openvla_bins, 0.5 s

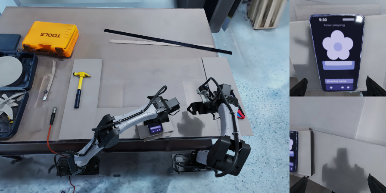R 284 65 925, -38 11 92, 92 -9 39, 91. L 54 135 943, -7 35 94, 98 -14 13, 91. Camera 985, 1 -47 -89

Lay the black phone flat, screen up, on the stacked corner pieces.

128 128 128 128 128 128 255 91 113 92 127 126 129 255
